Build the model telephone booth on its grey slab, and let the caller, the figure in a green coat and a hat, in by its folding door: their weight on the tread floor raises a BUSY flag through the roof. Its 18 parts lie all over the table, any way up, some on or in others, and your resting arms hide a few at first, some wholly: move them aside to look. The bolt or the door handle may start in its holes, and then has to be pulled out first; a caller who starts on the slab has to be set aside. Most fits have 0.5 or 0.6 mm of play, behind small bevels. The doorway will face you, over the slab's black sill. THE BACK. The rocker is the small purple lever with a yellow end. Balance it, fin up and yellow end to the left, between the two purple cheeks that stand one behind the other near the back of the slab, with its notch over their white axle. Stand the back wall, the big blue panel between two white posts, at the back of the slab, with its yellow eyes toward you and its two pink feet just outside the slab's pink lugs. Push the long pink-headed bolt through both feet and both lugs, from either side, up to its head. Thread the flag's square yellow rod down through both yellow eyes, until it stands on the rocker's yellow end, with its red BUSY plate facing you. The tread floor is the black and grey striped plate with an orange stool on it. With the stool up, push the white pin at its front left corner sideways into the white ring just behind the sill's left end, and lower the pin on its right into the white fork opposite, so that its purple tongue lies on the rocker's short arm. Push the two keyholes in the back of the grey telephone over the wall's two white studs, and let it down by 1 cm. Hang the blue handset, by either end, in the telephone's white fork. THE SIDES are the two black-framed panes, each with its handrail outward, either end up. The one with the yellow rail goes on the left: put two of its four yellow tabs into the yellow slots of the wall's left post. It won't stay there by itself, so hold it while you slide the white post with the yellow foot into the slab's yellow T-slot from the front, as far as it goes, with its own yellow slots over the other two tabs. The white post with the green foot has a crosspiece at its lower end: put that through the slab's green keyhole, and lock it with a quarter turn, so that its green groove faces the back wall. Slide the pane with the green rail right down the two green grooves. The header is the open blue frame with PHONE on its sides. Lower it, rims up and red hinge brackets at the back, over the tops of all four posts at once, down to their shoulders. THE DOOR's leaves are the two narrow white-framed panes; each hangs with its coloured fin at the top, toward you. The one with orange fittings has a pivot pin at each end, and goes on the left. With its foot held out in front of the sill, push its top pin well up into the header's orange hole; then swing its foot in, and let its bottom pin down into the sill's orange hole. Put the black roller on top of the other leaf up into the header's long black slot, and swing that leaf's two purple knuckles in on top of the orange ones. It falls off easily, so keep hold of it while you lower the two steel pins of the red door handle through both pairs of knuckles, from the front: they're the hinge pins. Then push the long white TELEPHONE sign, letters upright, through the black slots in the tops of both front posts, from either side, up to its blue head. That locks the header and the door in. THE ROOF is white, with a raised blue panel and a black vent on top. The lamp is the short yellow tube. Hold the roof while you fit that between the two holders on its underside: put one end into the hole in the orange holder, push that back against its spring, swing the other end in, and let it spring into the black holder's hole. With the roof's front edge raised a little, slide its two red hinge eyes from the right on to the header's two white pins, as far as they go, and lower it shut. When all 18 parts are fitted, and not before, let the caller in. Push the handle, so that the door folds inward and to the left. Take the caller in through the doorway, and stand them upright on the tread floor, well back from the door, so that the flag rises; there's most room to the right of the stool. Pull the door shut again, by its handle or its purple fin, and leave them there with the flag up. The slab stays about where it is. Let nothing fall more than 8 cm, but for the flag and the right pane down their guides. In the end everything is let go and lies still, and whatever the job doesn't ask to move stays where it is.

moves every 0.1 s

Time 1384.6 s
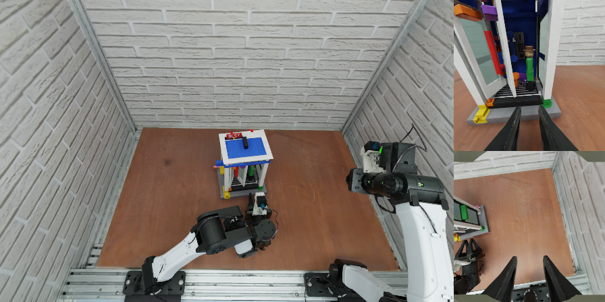C551 R606652347507583556599500487039 L532706362491501600600503509025

L501482497502499495500
L500482498502499495500
L500482498502499495500
L500483499502499495500
L500483499502499495500
L500484499501499496500
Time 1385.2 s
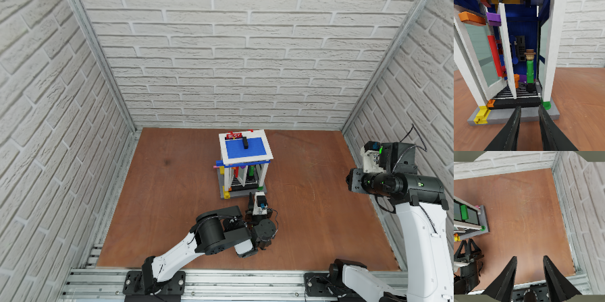C551 R606652347507583556599500487039 L532704362490500600600500510025

L500489499
L500496499
L500503499
L500506500
L500505500
